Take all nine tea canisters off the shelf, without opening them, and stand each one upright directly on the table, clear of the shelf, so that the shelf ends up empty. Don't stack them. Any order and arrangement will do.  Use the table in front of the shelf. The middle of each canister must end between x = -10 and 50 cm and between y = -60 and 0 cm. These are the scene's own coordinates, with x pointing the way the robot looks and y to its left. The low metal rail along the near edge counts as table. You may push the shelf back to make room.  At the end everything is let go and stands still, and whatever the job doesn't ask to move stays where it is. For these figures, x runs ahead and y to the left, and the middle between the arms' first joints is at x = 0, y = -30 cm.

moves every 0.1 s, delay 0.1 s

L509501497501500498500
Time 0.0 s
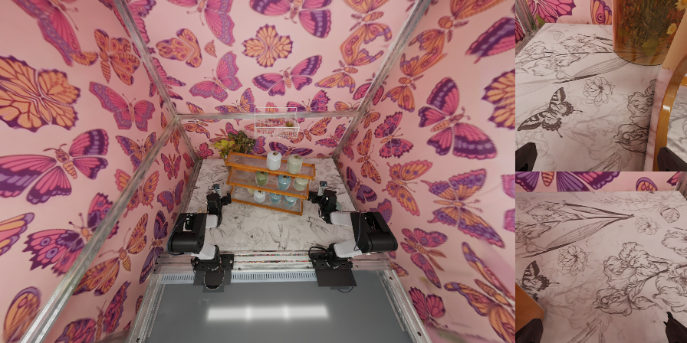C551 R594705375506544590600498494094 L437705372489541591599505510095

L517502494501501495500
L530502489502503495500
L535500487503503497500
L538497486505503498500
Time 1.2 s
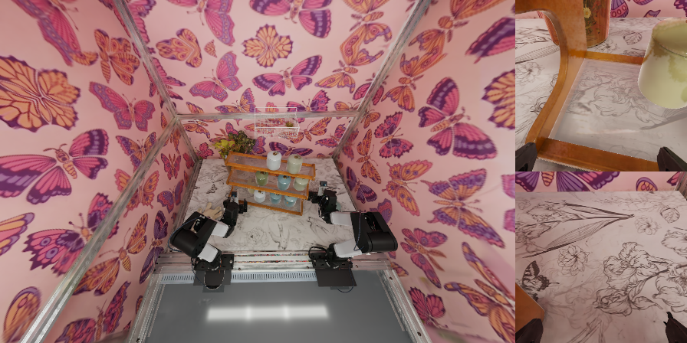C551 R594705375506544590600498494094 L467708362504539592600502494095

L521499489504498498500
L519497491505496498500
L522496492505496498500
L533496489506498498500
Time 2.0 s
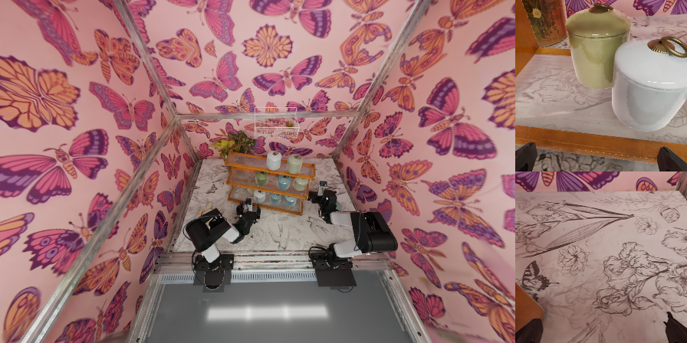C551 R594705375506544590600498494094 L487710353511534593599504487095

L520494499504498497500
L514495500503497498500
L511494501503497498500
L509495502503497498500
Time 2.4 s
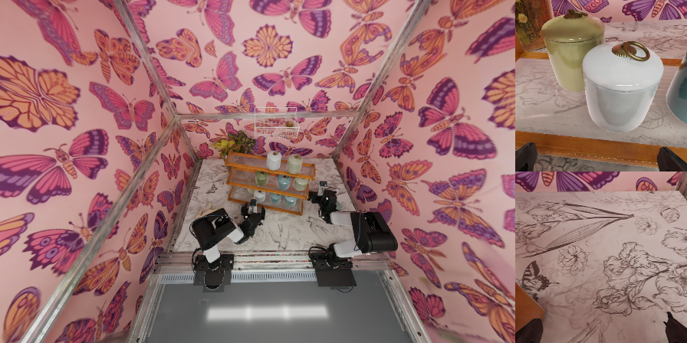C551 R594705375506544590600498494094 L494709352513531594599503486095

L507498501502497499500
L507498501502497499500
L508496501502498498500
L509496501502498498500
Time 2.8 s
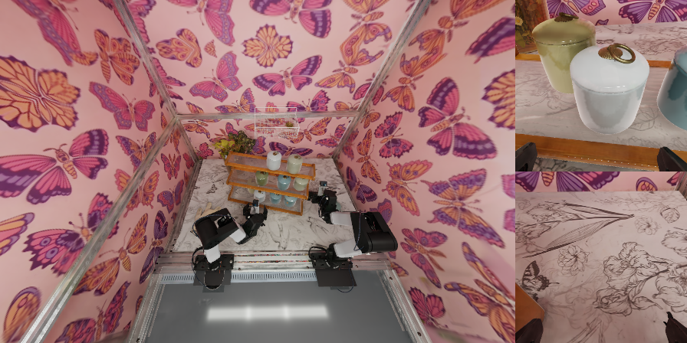C551 R594705375506544590600498494094 L497709352513530594599503486095

L506497501502498498500
L503498501501498499500
L500498502501497499500
L500497502501497499500
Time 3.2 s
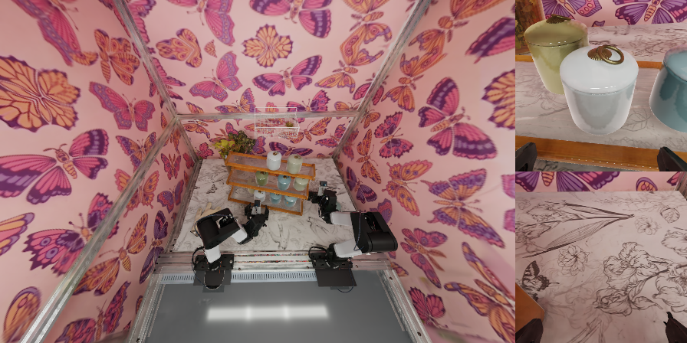C551 R594705375506544590600498494094 L499709352514530594599503485095

L500497502501497499500
L500498502
L500498501
L500498501
L500498501
L500498501
L500498502
L500498502
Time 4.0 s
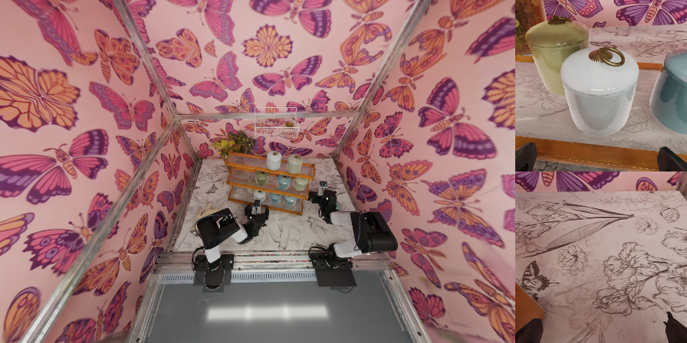C551 R594705375506544590600498494094 L499708352513529595599502486095

L499499501
hold
hold
L501500514
L503500527
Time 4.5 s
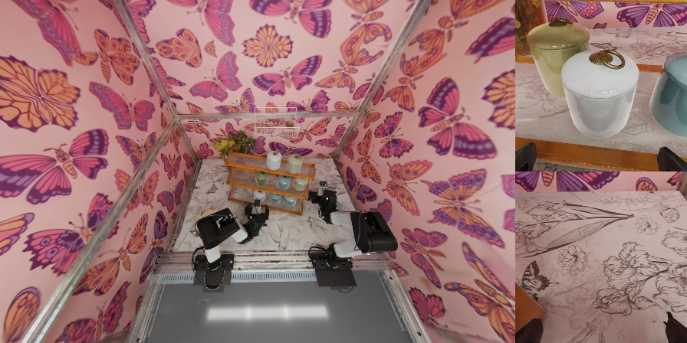C551 R594705375506544590600498494094 L499708352512529595599502487095

L505499538
L505499539
L506499529
L507501523500504501500
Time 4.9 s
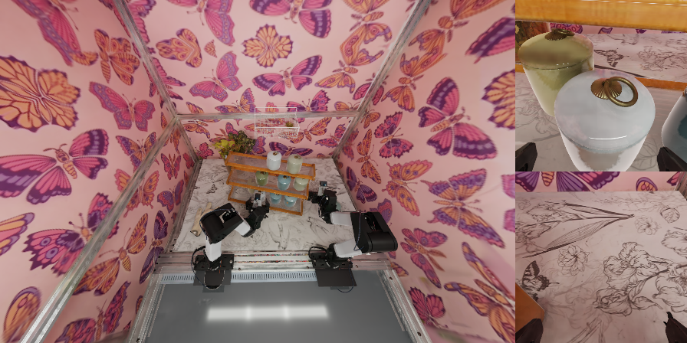C551 R594705375506544590600498494094 L500707363509528595600500490095

L506502519500504501500
L504502516500503501500
L504500513
L504498511
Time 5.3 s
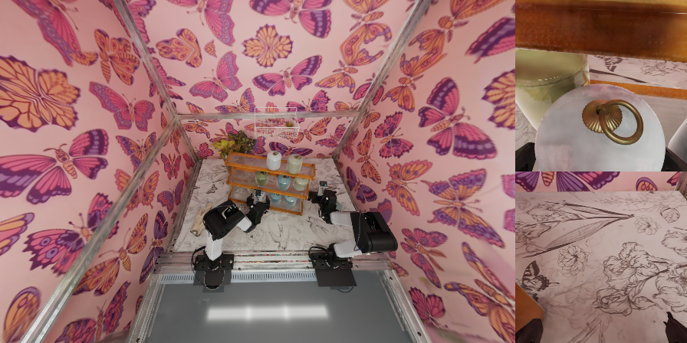C551 R594705375506544590600498494094 L501708368510529595599501489095

L503499509501502500463
L501500507501502501463
L500501504500502501480
L501501504500501501484
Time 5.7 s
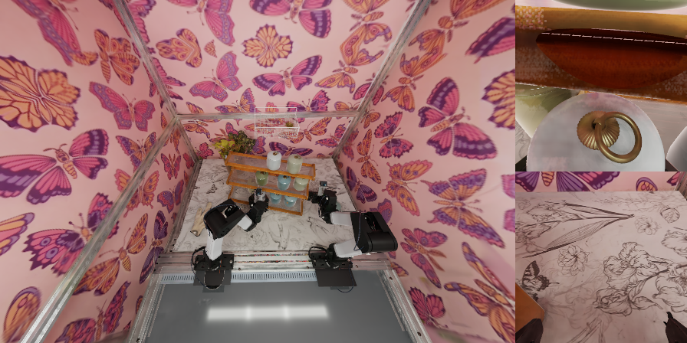C551 R594705375506544590600498494094 L501708370511529595599500488075

L500501504500501501484
L500501504500501501484
L500493503502501501490
L500485502503501501490
L500485502503501501490
L500486502503501500490
L500486502503501500490
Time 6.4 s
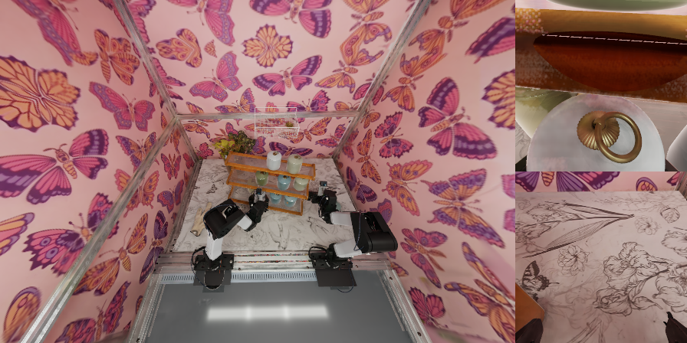C551 R594705375506544590600498494094 L501708370511529595599501488075

L500486502503501499490
L500486502503501499490
L500486502503501499490
L500486502503501499490
L500486502503501499490
L500486502503501499490
L500486502503501499490
L500487502503500498490
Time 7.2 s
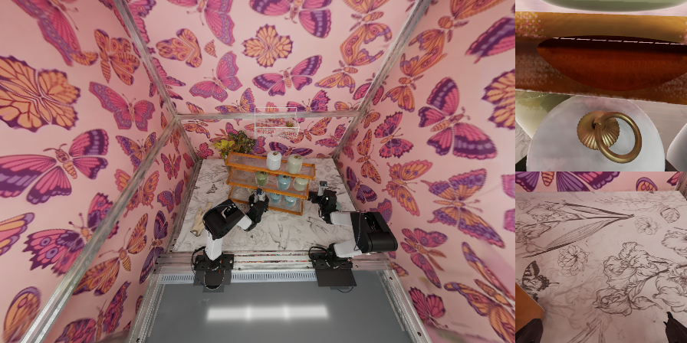C551 R594705375506544590600498494094 L501707370512529595599503487075

L500488503504500497490
L499490503503499497490
L499492502503499497490
L500492502503499497490
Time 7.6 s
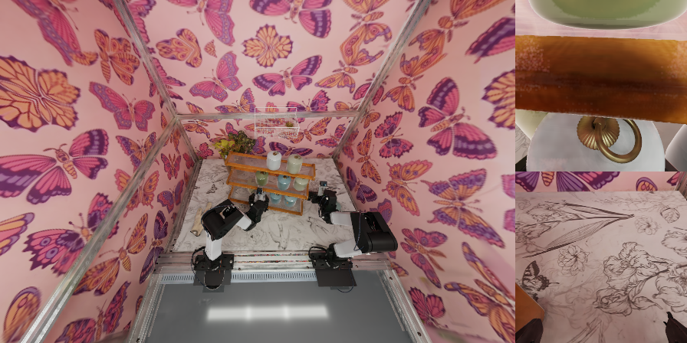C551 R594705375506544590600498494094 L501706370512529595599504486075

L500492502503499497490
L500492502503499497490
L500492502503499497490
L500492503503499497490
L500492502503499497490
L499493502502499497490
L499493502502499497490
L499493502502499497490
L499494502502499498490
L499494502502499498490
L499494502502499498490
L499494502502499498490
L499494502502499498490
L500494502502499498490
L500495501
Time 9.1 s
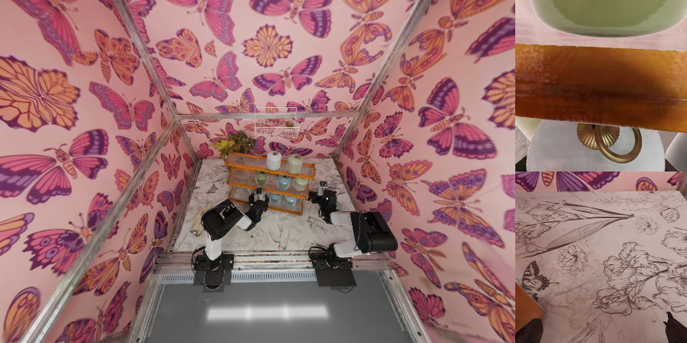C551 R594705375506544589600498494094 L501705370512528595599503486075

L500496501
L500497501
L500498501
L499498501
L499498501
L499498501
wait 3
L499494499501500499490
L499490497502500499490
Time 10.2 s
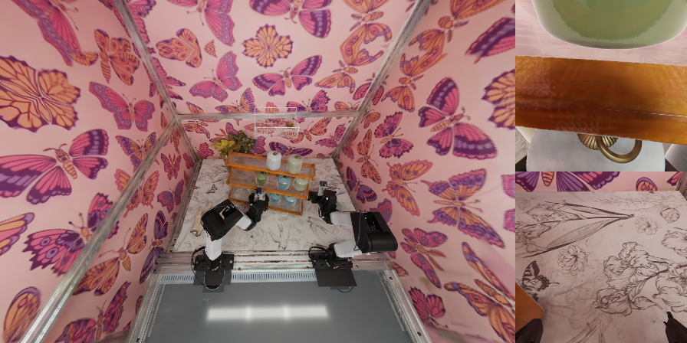C551 R594705375506544589600498494094 L502704370512527596599502487075

L497491490
L495495484501499500490
L484499478500495501490
L474500474499492501490
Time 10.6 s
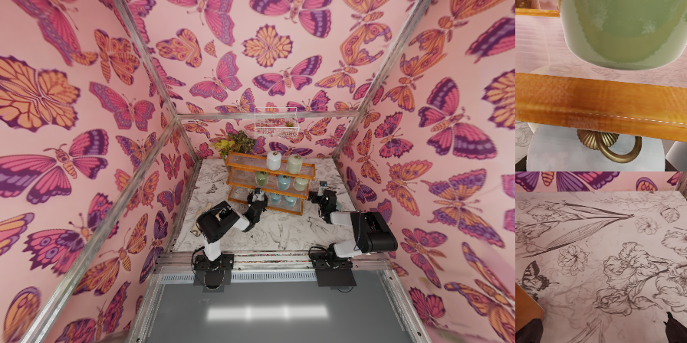C551 R594705375506544589600498494094 L499701368511524596599501488075

L469499475499490500490
L463501477498487500490
L461506479498486500490
L458511478497486502490
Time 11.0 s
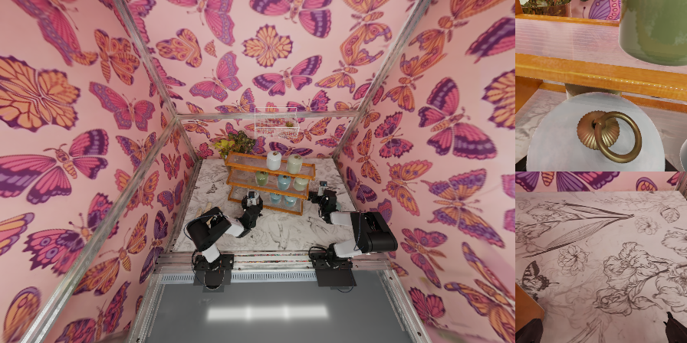C551 R594705375506544589600498494094 L489697361502522598600500498075

L457516478496486502490
L456516478496485502490
L456516479497485502490
L456521479496485502490
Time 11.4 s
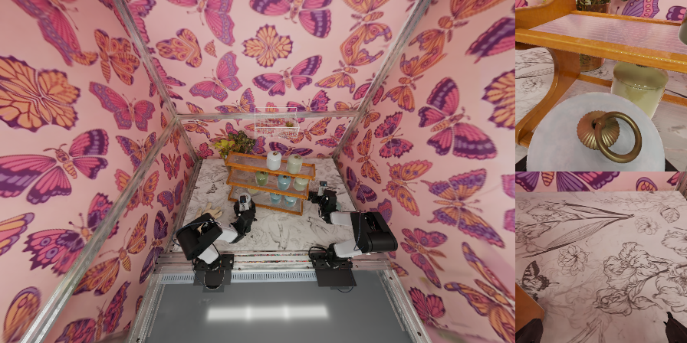C551 R594705375506544589600498494094 L477698354490522597599499511075

L457525481495485503490
L460526484495485503490
L470521488496489503490
L476521489495491502490
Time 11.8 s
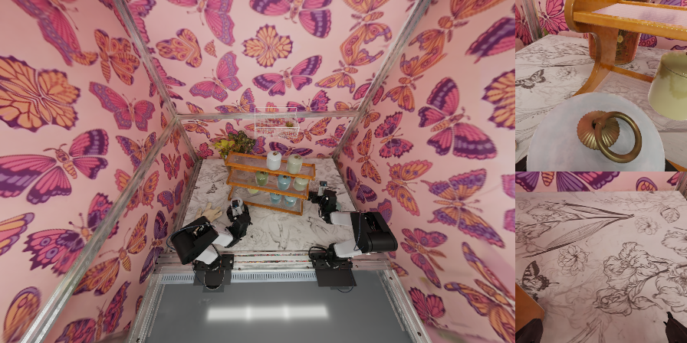C551 R594705375506544589600498494094 L465702349477523594597498524075

L480522490494492502490
L482523490494493502490
L482524490494494504490
L484523491493495505490
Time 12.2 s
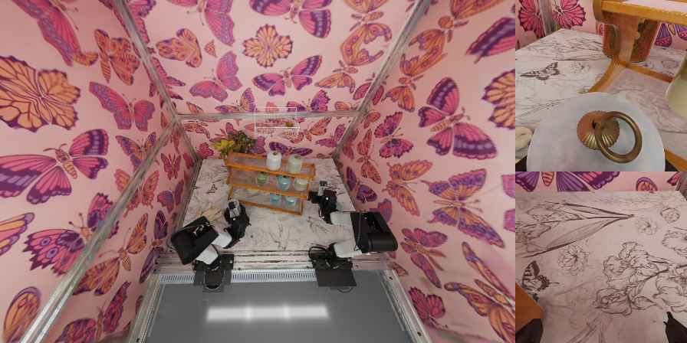C551 R594705375506544589600498494094 L461705348472525593595496530075

L487521492494496505490
L490518494495496504490
L491521493495497504490
L490521493495497504490
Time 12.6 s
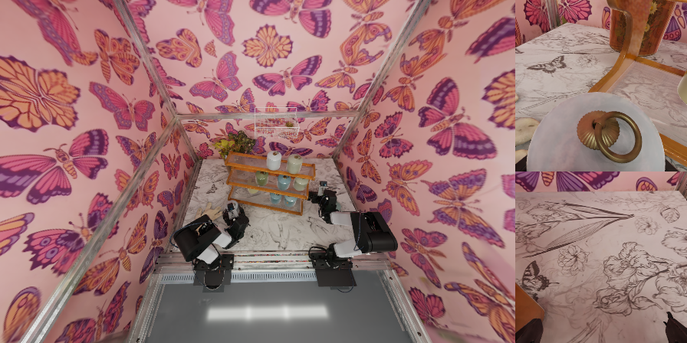C551 R594705375506544589600498494094 L459708347470527592595497532075

L491518494496497504490
L492515495496497503490
L494513496497497503490
L493511496496497503490
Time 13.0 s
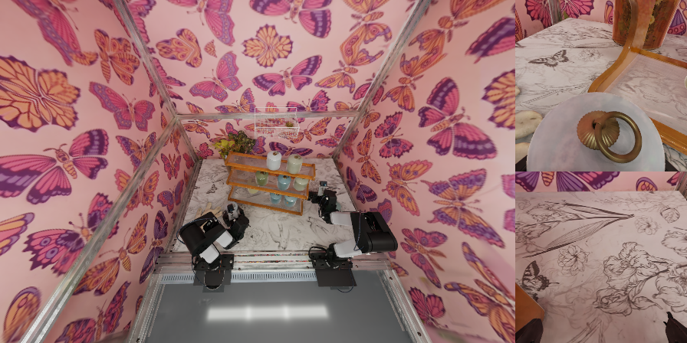C551 R594705375506544589600498494094 L458711346470528591595497532075

L493511495496498504490
L493510495496498505490
L494510495496498505490
L494510495496498505490
L494510495496498505490
L494510495496498505490
L494510495496498505490
L494510496496498505490
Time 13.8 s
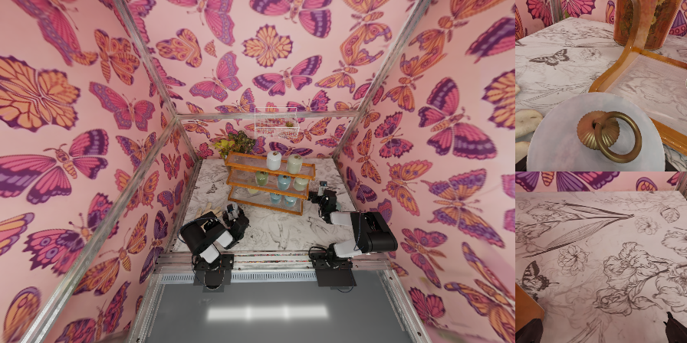C551 R594705375506544589600498494094 L458711346469528591594497533075

L495508496497499504490
L497505498498499503490
L498504498
L498503498
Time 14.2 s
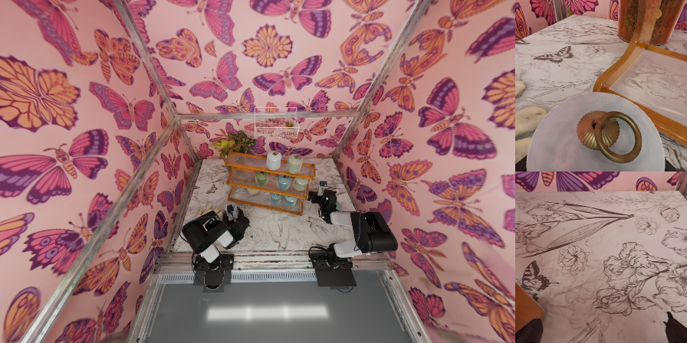C551 R594705375506544589600498494094 L457713346467529590594499535075

L499503498
L499504498
L499504499
L498504499
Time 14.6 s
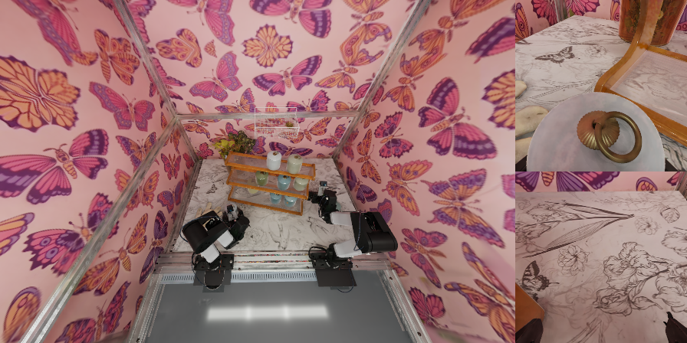C551 R594705375506544589600498494094 L456713346467529590594499535075

L499504499
L500503499
L500504498
L499504499
L500501499
L500498500
L501498500499501502520
L500498500499501501520
L501499500499501501516
L502501500
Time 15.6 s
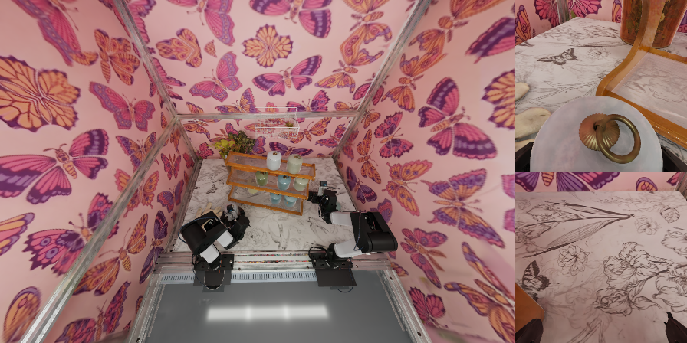C551 R594705375506544589600498494094 L456712346466528590593499536093

L502503500498502502500
L502504499497502502500
L504501495498502503500
L505499491499502503500
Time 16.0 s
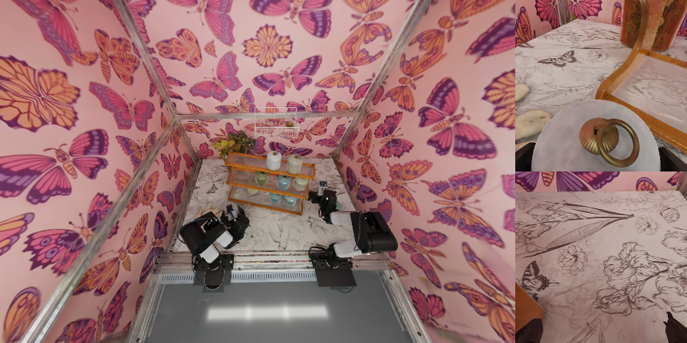C551 R594705375506544589600498494094 L456711346465527590593498537093

L507491485500501504500
L507485481502501504500
L508472486502502506500
L508464492502503508500
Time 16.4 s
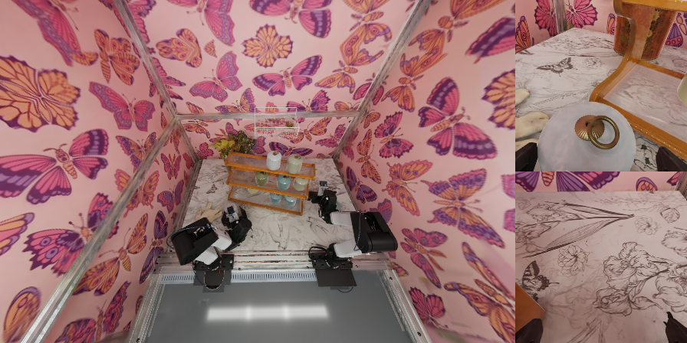C551 R594705375506544589600498494094 L460705342468522592594495534093

L515470505500505509500
L524480514498508511500
L528491518496510513500
L534496523497512510500
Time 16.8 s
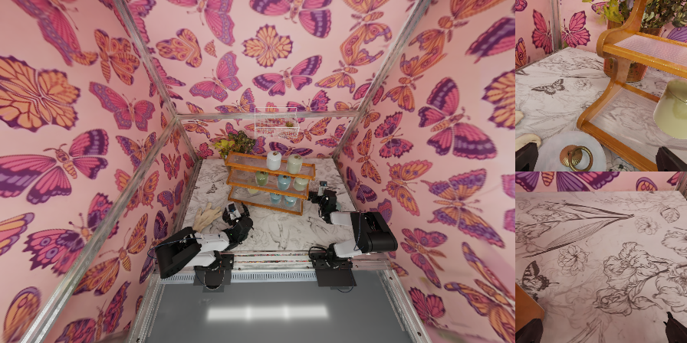C551 R594705375506544589600498494094 L464694344469516594595494532093

L539497528499514505500
L542499532499514503500
L542503534500516502500
L541505536501517501500
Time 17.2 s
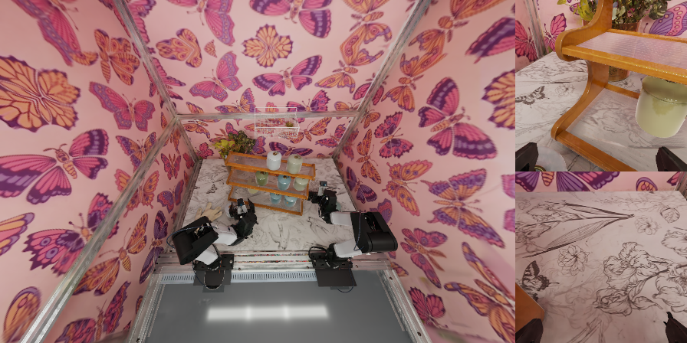C551 R594705375506544589600498494094 L473694352475515596597501525093

L540509535501517501500
L532505525501515501500
L529505522501515500500
L524507520501514500500
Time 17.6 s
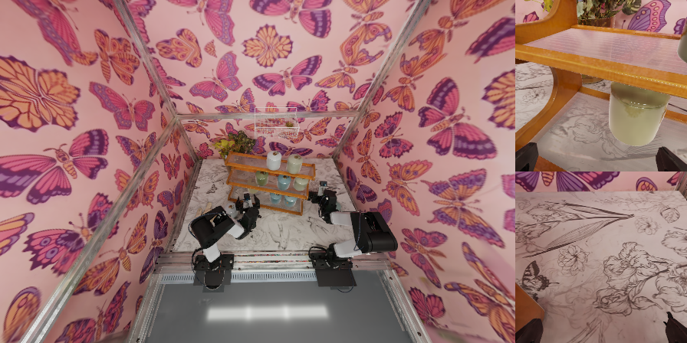C551 R594705375506544589600498494094 L481697361484515598599501516093

L522512521499514501500
L521513519499513502500
L520509515499512502500
L519508513500511502500
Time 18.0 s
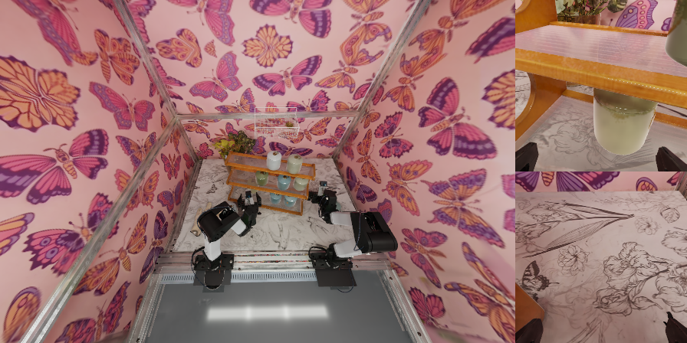C551 R594705375506544589600498494094 L484699367490514599600500510093

L515507508499510502500
L513507507499509502500
L512508507499509502500
L513510509498509502500
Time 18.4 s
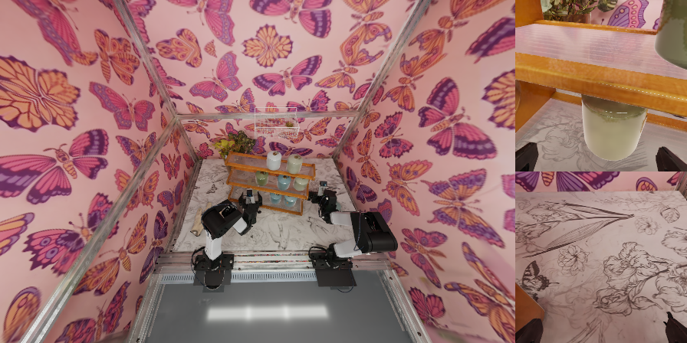C551 R594705375506544589600498494094 L486700369494513599600499506093

L512511509498509503500
L512509508498508502500
L511508505499508502500
L511507503498507502500
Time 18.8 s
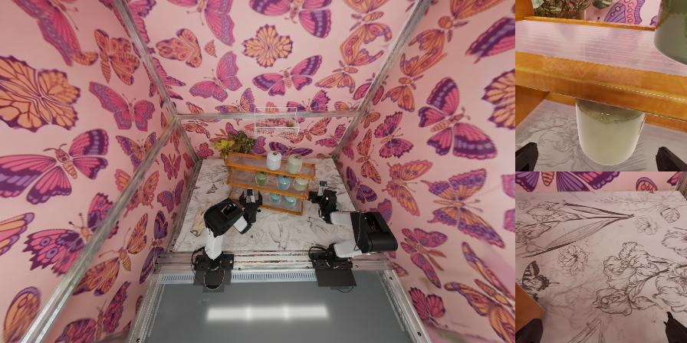C551 R594705375506544589600498494094 L487702371497513599600499503093

L510507502498507503500
L509506502498506503500
L509506502498506503500
L508506502498505503500
